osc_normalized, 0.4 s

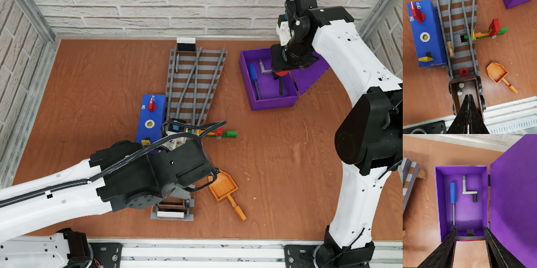R 509 -228 126, 37 0 -93, 13 -99 5, 47. L 174 65 154, 41 -10 -91, -21 -98 1, 0. Camera -6 6 716, 44 0 -90, 1 -100 0

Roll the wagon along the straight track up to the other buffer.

[0.003, -0.001, -0.033, -0.001, 0.012, -0.001, 0.04, -0.001, -0.002, -0.003, 0.000, 0.000, 0.000, 1.00]
